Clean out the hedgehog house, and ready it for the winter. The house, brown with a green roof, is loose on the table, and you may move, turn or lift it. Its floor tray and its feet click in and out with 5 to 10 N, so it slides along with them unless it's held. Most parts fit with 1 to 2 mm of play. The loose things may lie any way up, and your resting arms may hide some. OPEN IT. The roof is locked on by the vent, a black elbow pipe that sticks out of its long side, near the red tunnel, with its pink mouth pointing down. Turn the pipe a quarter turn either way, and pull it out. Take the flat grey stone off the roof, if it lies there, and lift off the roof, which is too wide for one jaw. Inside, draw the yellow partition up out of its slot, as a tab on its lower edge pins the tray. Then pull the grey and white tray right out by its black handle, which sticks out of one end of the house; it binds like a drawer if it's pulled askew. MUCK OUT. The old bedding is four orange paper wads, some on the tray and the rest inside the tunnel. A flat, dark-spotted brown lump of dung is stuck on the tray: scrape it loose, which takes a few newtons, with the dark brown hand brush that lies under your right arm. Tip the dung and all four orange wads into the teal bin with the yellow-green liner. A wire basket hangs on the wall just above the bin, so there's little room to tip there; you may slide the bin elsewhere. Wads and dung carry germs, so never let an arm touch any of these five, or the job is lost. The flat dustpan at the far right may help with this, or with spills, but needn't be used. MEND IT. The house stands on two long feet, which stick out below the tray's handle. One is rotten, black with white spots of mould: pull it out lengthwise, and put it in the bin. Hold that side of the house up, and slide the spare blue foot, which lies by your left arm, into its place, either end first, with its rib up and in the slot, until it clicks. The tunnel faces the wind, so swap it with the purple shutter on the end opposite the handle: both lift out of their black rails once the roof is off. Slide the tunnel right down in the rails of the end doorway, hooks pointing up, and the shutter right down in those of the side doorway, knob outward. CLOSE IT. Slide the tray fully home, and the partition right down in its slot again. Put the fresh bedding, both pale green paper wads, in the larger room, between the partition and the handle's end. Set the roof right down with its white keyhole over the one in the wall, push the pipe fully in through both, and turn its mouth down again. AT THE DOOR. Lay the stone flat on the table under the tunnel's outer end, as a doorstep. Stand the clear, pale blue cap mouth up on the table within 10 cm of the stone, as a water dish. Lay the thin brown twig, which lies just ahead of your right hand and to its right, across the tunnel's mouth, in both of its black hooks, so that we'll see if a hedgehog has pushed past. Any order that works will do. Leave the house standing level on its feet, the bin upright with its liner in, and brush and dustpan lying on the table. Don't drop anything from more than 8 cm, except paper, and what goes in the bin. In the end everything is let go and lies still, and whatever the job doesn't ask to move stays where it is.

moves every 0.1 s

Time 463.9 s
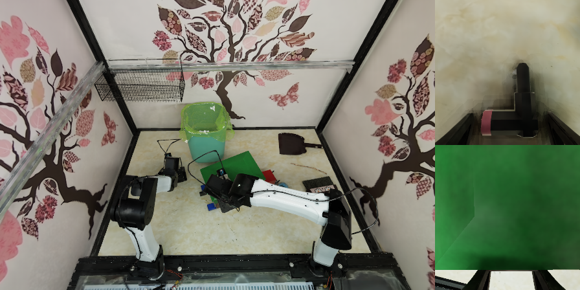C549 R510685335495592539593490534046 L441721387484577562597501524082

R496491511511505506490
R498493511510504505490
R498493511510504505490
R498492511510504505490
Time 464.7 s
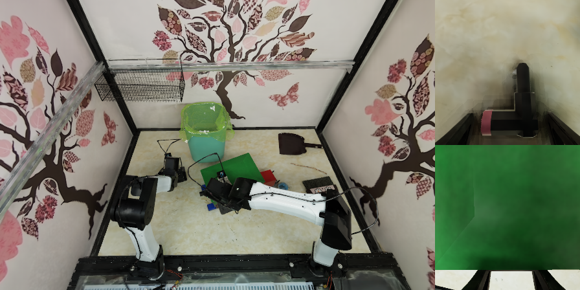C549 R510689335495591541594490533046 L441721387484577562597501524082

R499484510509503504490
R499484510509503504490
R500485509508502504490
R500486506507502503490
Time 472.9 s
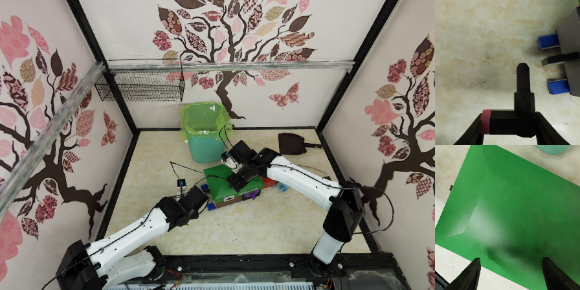C549 R518683355472593525570502571070 L466696331491586549599503513055

R494480516507484509500 L502486468499497500490
R492480514508483509500 L503489469498496502490
R492481514508482510500 L507492468498497503490
R493481516509480511500 L514492463497499503490
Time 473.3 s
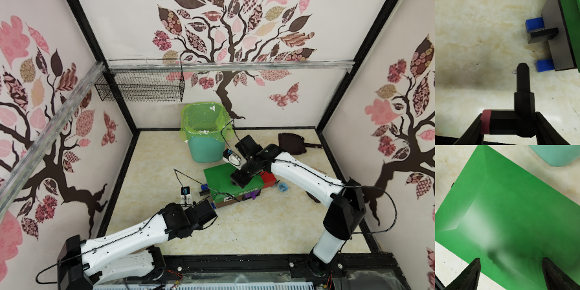C549 R520682359465591522560504580070 L473693320494588548600501510055

R493482515508484509500 L507494473498498503490
R493483513508484509460 L508497477499496504490
R492484511508483509460 L514500479499496505490
R492484513509481510460 L523501475499498505490
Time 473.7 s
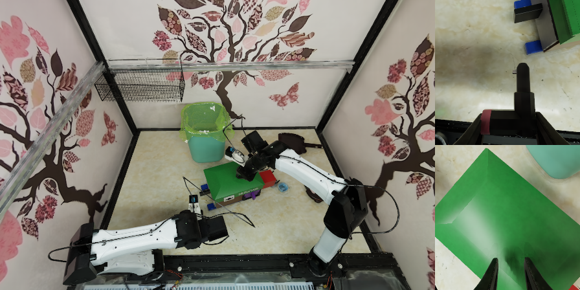C549 R522681362460589520551503586031 L478692313494589545600502508055

R493485512508485509470 L516500483500497504490
R492489510507487509478 L518500487502495503490
R490493507506488508500 L521502489503494504490
R491496507506488508500 L530505487504495505490
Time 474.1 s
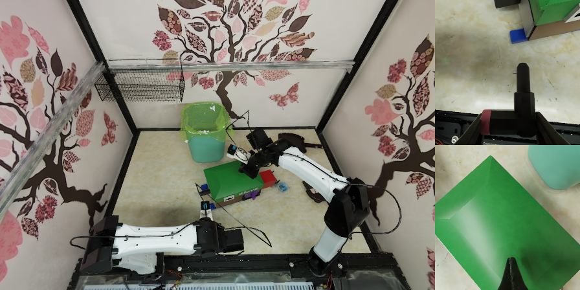C549 R523679365453586520541502591000 L491694307493589545599503510055

R492498505505490507500 L520503492504495505490
R494504503503493505500 L520500502507493503490
R494508500501495503500 L523498511510491503490
R495510498500496502500 L531499515512490503490
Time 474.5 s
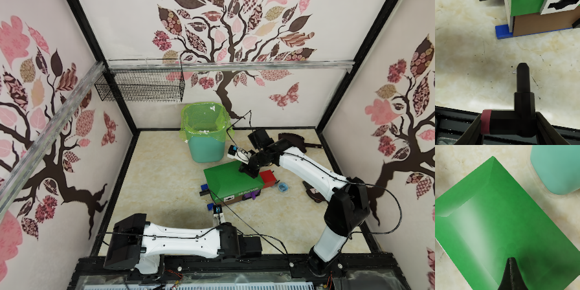C549 R523681366451585519537501593000 L502696306490587548599503516055

R495508499500497502500 L520499512510493504490
R495508498500497502500 L514497518511493503490
R495508499500498502500 L509494523511492503490
R496510498499498501500 L511495526512492504490
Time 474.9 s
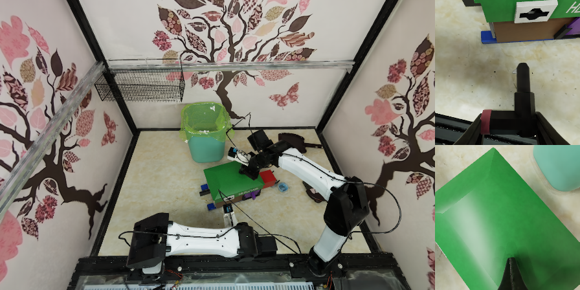C549 R523684365452586517537502593000 L511697310488584553597499523055

R496509499 L508496526511492505490
R496506500 L499496518508495505490
R497508499500498501500 L495495517507496505490
R498511498 L492494516506497505490
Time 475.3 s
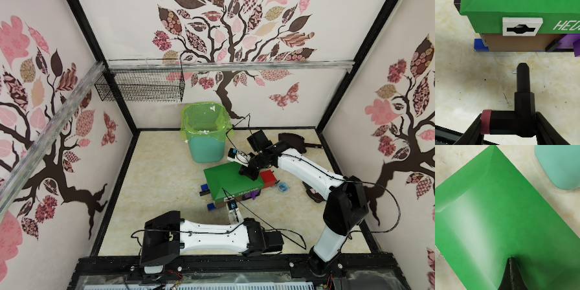C549 R523685365452586517537502593000 L514697314486581557596497528055

R498514497498498500500 L493495518506497506490
R500516496 L493496516505498506490
R501519494497499498500 L493496512504499506490
R502522493496499497500 L492496508504500506490
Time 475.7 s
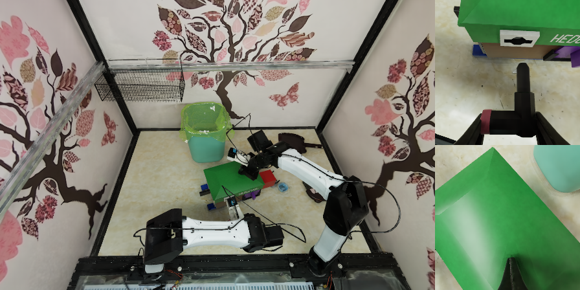C549 R523685366450585518536502593000 L515697318484580558595496531055

R504524492495499496500 L492496505503500506490
R505527493495500495500 L491497504503500507490
R505527492495500495500 L491497504503500507490
R505527492495500495500 L491497504503501507490
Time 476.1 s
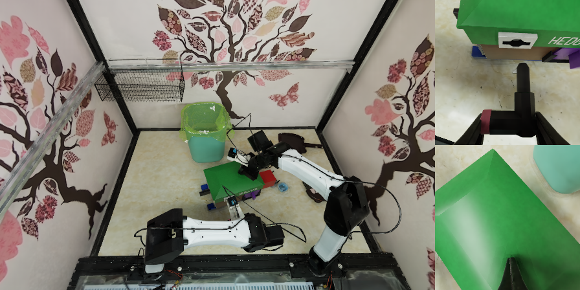C549 R523685366450584518536502593000 L515697319484579559595496531055

R506527492494500495500 L491497503502501506490
R506527492494500495500 L492497502501500505490
R506527492494500494500 L494498501501500504490
R506527492494500494500 L496499501
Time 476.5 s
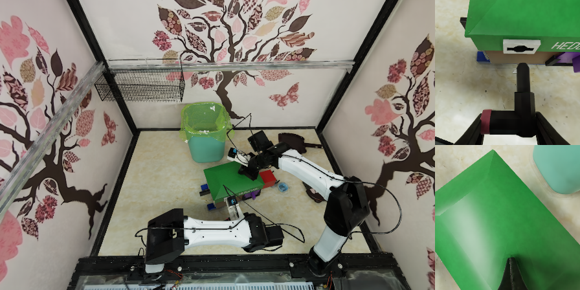C549 R523685366449584518536501593000 L513696320481577561595499531055

R506527492494500494500
R506527492494500494500
R506526492494500494500
R506527492494500494500
R506527492494500495500 L499502502
R506526492494500495500 L499503505
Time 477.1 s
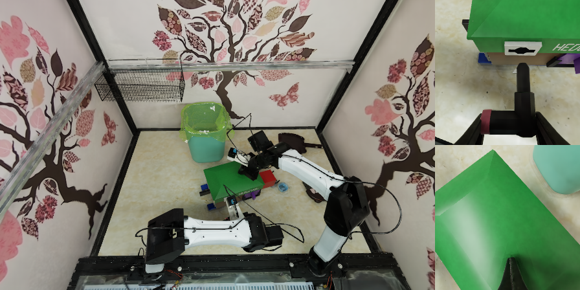C549 R523685366449584518536501593000 L513696320480577561595500531055

R506526491494500494500 L498504507
R506527491494500494500 L498504507
R506527492494500494500 L498505507499501500490
R506527491493500494500 L498504506
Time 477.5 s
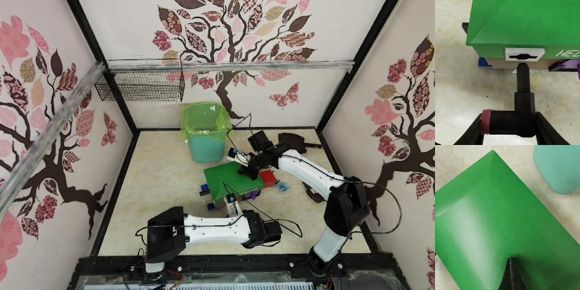C549 R523685366449584518536501593000 L512696323479577561595501532055

R506526491493500494500 L499503504
R506527491493500494500 L500503501
R506527492494500494500 L501502499
R506526492494500494500 L501502499
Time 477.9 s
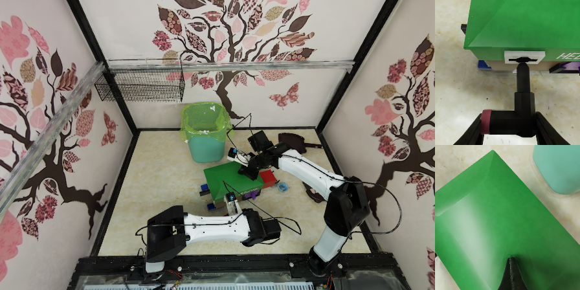C549 R523685366449584518536501593000 L512697323478577560595502532055

R506527492494500494500
R506527491493500494500
R506527492493500494500
R506526492494500494500
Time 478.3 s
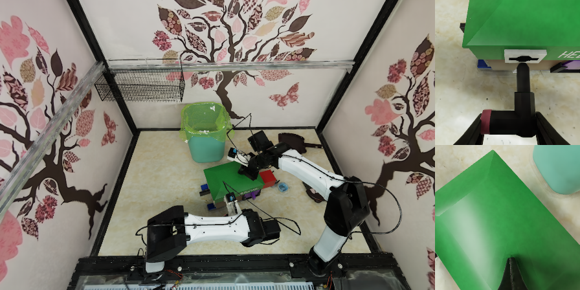C549 R523685366449584518536501593000 L512698323479577560595502531055

R506527492494500494500 L501498499
R506526492494500494500 L501498499
R506526491494500494500 L500498499
R506526491493500494500 L500498499
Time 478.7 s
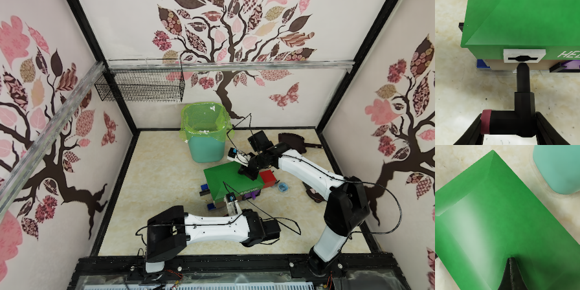C549 R523685366449584518536501593000 L512698323479577561595501531055

R506526491493500494500 L500498499
R506526491493500494500
R506527492494500494500
R506527492494500494500
R506527492494500494500
R506527491493500494500 L499500502
R506526491493500494500 L498499505
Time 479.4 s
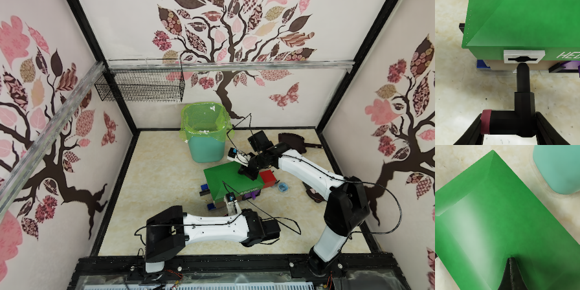C549 R523685366449584518536501593000 L512697324480577561595501531055

R506526491493500494500 L497499507
R506526492494500494500 L497500509
R506526492494500494500 L497501510
R506527492494500494500 L497501510
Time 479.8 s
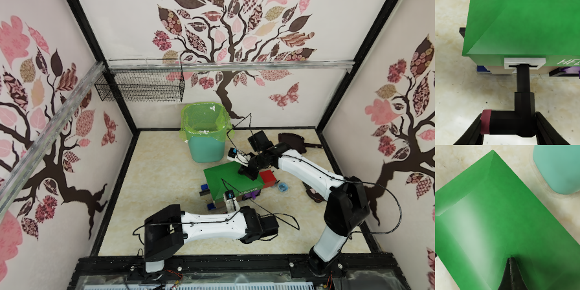C549 R523685366449584518536501593000 L511697326480577560595501531055

R506527492493500494500 L498501509
R506527491493500494500 L498501509
R506526491494500494500 L498502510
R506526492494500494500 L498502509
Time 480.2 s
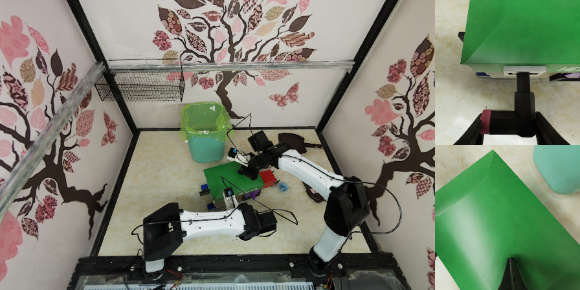C549 R523685366449584518536501593000 L510697328480577560595501531055

R506527492494500494500 L498502509
R506527491493500494500 L497502509
R506526491493500494500 L498502509
R506526491493500494500 L497502510
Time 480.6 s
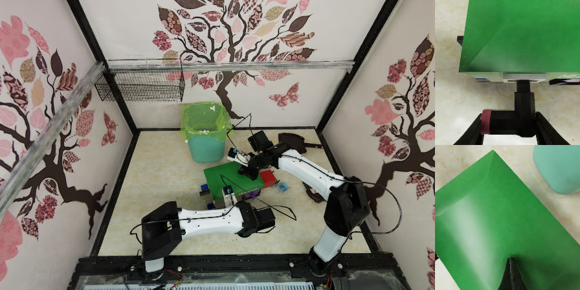C549 R523685366449584518536501593000 L510697330480577560595501531055

R506527492494500494500 L497502511
R506527492494500494500 L497502509
R506527492494500494500 L498502507
R506527491493500494500 L499502504
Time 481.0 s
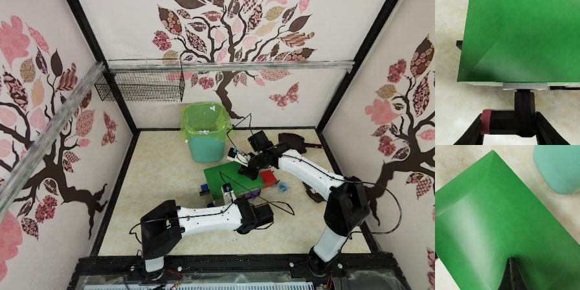C549 R523685366449584518536501593000 L509697332480577560595501531055

R506526491493500494500 L499502502
R506526491494500494500 L499502502
R506527492494500494500 L499502502
R506527492494500494500 L499502502
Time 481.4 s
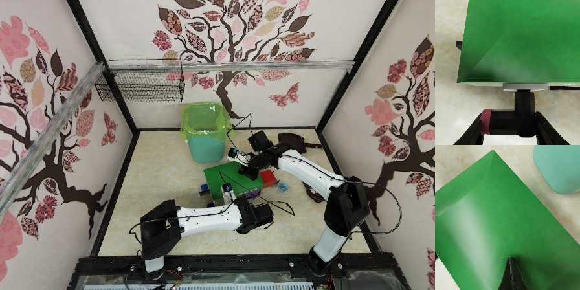C549 R523685366449584518536501593000 L509697332480577561595501530055

R506526491493500494500 L500502502
R506526491493500494500 L500502501
R506526491493500494500 L500502501
R506527492494500494500 L500502500
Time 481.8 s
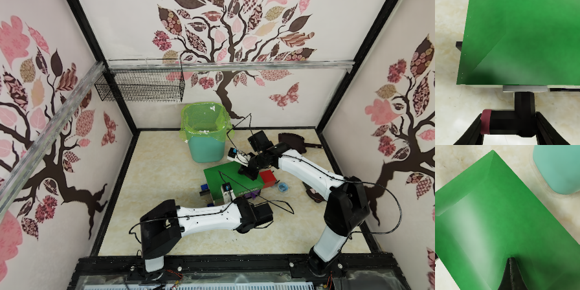C549 R523685366449584518536501593000 L509697333480577561595500531055

R506527492494500494500 L500502500
R506526492494500494500 L500502500
R506527491493500494500 L500502500
R506527491493500494500
R506527491493500494500
R506527492494500494500
R506526492494500494500
R506527492494500494500
R506527492493500494500
R506526491493500494500
R506527492494500494500
R506527492494500494500
R506526492494500494500
R506526491493500494500
R506526491493500494500
R506527491494500494500 L500502500502500497490
R506527491494500494500 L500502500503500493490
R506527492494500494500 L500503499504500487490
R506526492493500494500 L502503500505499482490
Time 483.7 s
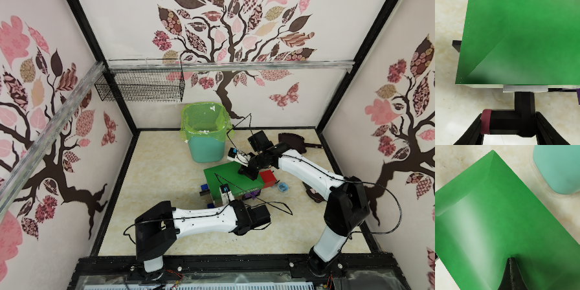C549 R523685366449584518536501593000 L509697333487576564595491530055

R506526491493500494500 L502503500505499480490
R506526491493500494500 L502503500505499480490
R506527492494500494500 L502503500505499480490
R506527492494500494500 L502502500505499480490
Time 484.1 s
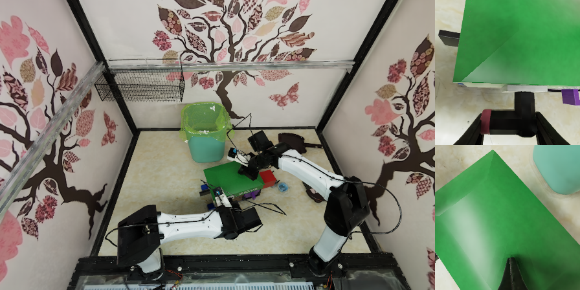C549 R523685366449584518536501593000 L509698333502572569591470528055

R506527492493500494500 L502502500505499479490
R506526491494500494500 L502502500505499479490
R506527491494500494500 L502502500505499479490
R506527492494500494500 L503502500505499479490
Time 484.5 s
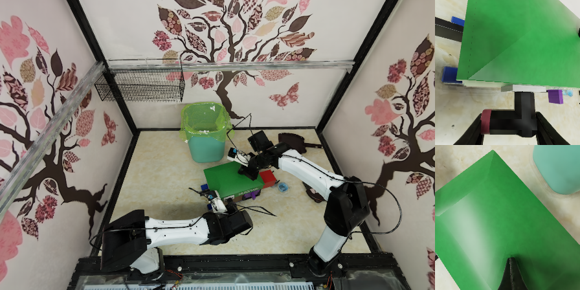C549 R523685366449584518536501593000 L510699333517566574583450525055

R506526491493500494500 L503502500505499479490
R506526491493500494500 L503502500505499479490
R506526491493500494500 L502502500505499479490
R506526492494500494500 L502502500505499479490
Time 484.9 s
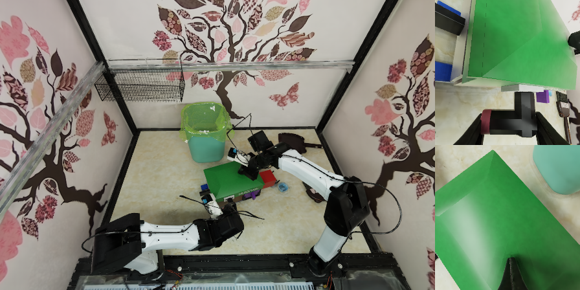C549 R523685366449584518536501593000 L510700333531555578570432521055

R506527492494500494500 L501502499505499479490
R506526492494500494500 L501502499505499479490
R506526491493500494500 L501502499504499480490
R506527491493500494500 L502502500504499480490
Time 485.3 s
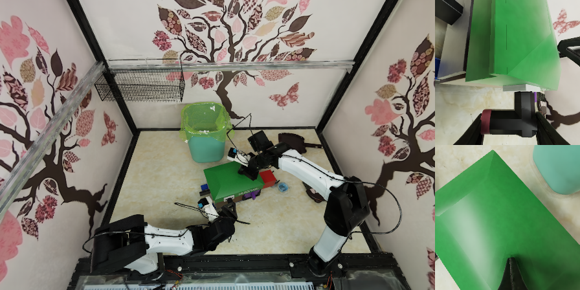C549 R523685366449584518536501593000 L511700334541542581554417516055

R506526491493500494500 L501502499503499483490
R506527492494500494500 L501501499502499486490
R506527492494500494500 L500501499500499491533
R506527492494500494500 L499501499499499494533
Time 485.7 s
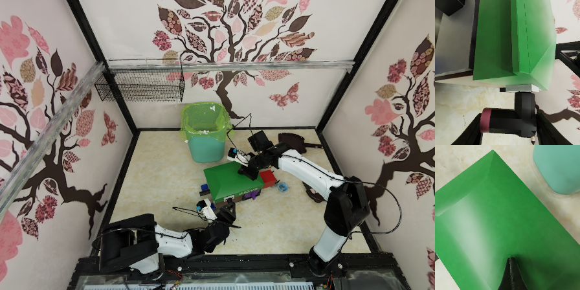C549 R523685366449584518536501593000 L511702334545536582545412514071

R506527492493500494500 L500501499499499496528
R506526492493500494500 L505491500500500494500
R506526491494500494500 L507488501501500493500
R506527492494500494500 L507488501501500493500
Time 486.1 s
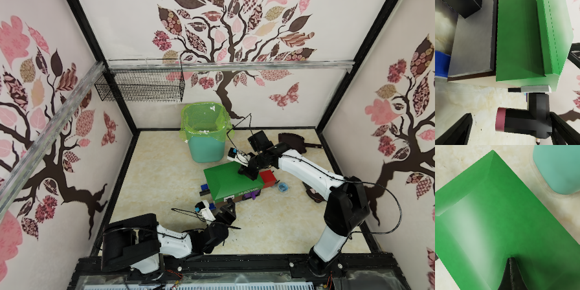C549 R523685366449584518536501593000 L509704333544537582546413515086

R506527492494500494500 L507488501501500494500
R506527491493500494500 L507489501502498498500
R506527491493500494500 L507490501502495502500
R506527491493500494500 L506493502503491508500
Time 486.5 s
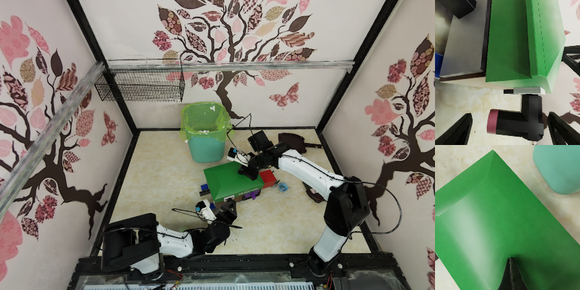C549 R523685366449584518536501593000 L511701334542536583544412515086

R506527492494500494500 L503499501503488515500
R506526492494500494500 L498506500502488522500
R506527492494500494500 L493509500501488527500
R506527491493500494500 L489509500498491530500
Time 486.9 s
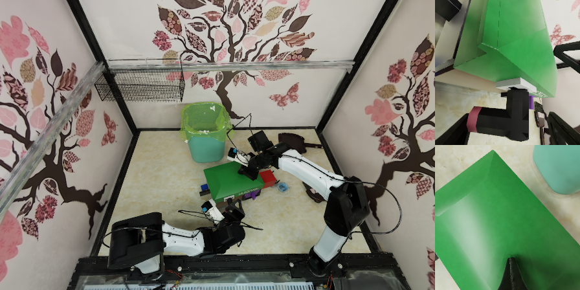C549 R523685366449584518536501593000 L514700335529539587555418519086

R506527491493500494500 L487509499496494532500
R506527492494500494500 L485510498494497533500
R506527492494500494500 L484511496493498535500
R506526492494500494500 L483511496492499535500
